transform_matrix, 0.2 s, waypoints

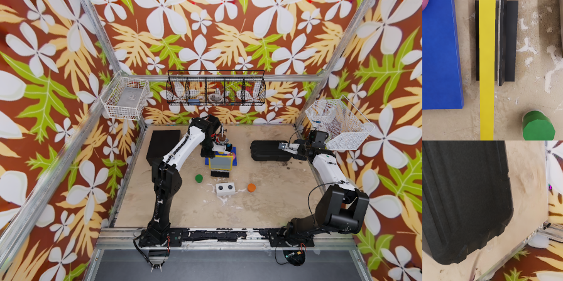R 408 -384 173, 70 0 -72, 71 -18 69, 40. L 348 66 177, 1 -18 -98, -100 9 -3, 5. Camera -125 60 896, 63 1 -78, 0 -100 -1
right matrix: 0.132 0.705 0.697 0.408 0.983 -0.181 -0.003 -0.384 0.124 0.686 -0.717 0.173; gripper: 0.040
left matrix: -0.093 -0.996 0.013 0.348 -0.979 0.089 -0.185 0.066 0.183 -0.030 -0.983 0.177; gripper: 0.005

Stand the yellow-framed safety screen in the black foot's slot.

right matrix: 0.133 0.705 0.697 0.408 0.983 -0.181 -0.004 -0.384 0.123 0.686 -0.717 0.173
left matrix: -0.094 -0.995 -0.013 0.350 -0.982 0.095 -0.165 0.065 0.165 -0.003 -0.986 0.161; gripper: 0.000
